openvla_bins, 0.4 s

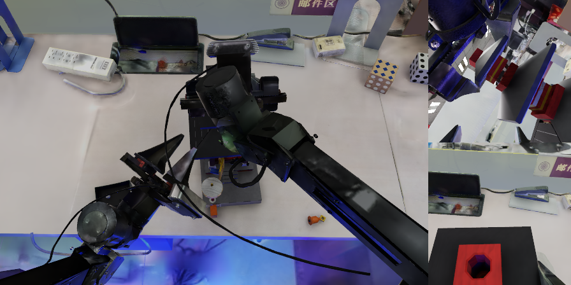R 27 -107 699, -6 -53 85, 100 -7 3, 78. L -50 8 679, 60 -78 17, 49 53 69, 42. Camera 862, -1 -48 -88

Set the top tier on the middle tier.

128 127 132 128 128 128 192 128 128 128 128 128 128 125
